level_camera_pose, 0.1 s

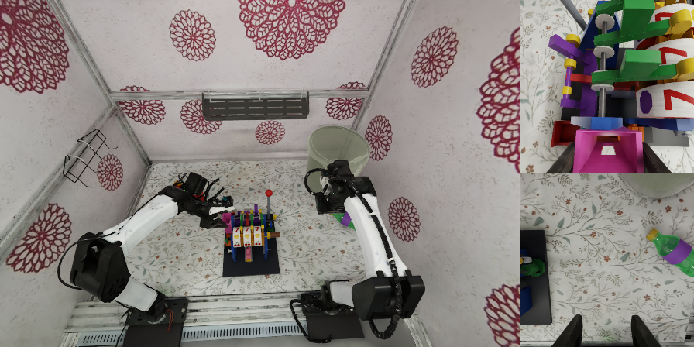R 240 650 397, -2 95 32, 100 0 5, 43. L -134 716 384, 65 76 5, 7 0 -100, 50. Camera 884, 0 76 65, 100 0 0
R560662349498595532600500505043 L467679346565576505507500400050

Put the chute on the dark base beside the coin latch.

L466682346565576505507500400047
